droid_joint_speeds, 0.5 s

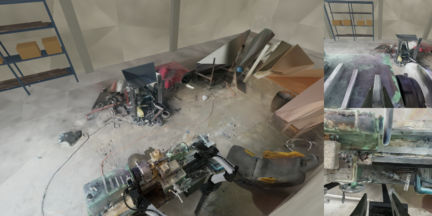R joints 21 67 91 -86 8 17, 221 -248 446, 48 5 -87, 5 -100 -3, 34. L joints 26 49 44 0 28 2, 320 381 483, 100 -3 -7, -3 -100 1, 11. Camera -287 427 1765, 63 -38 -68, -51 -86 0

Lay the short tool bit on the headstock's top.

[0.01, 0.01, 0.01, -0.01, 0.01, 0.01, 0.63, 0.00, 0.00, -0.01, 0.02, 0.00, -0.01, 1.00]
